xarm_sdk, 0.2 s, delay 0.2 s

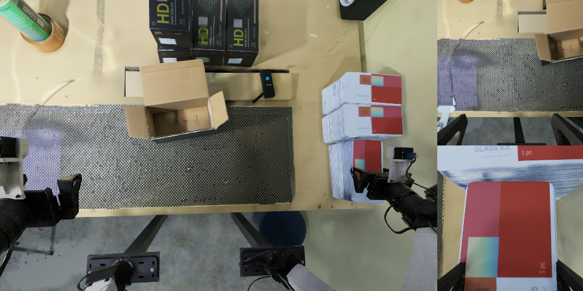R 282 -484 129, 50 -1 -86, -5 -100 -2, 89. L 281 279 306, 47 0 -89, 0 -100 0, 95. Camera 302 10 769, 9 -9 -99, -1 -100 9
right.set_servo_cartesian([282.4, -483.6, 128.7, -178.7, -30.2, -3.2])
right.set_gripper_position(803)
left.set_servo_cartesian([281.2, 279.3, 306.1, -179.9, -27.7, -0.1])
left.set_gripper_position(850)

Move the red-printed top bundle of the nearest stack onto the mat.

right.set_servo_cartesian([271.0, -455.4, 160.5, -182.5, -34.6, -7.9])
right.set_gripper_position(436)
